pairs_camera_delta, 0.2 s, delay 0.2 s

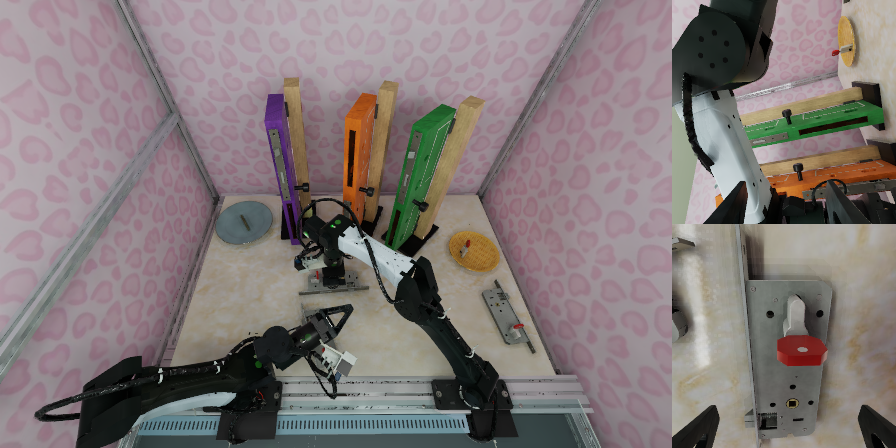R -15 162 911, -7 61 79, -10 -79 60, 93. L 26 210 678, 83 -47 30, -10 40 91, 49. Camera 883, 0 -63 -78

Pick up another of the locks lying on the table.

R: position x=-2 y=+33 z=+42 rotation rx=-3.6 ry=+2.9 rz=-2.3 grip=+1 | L: grip=+1
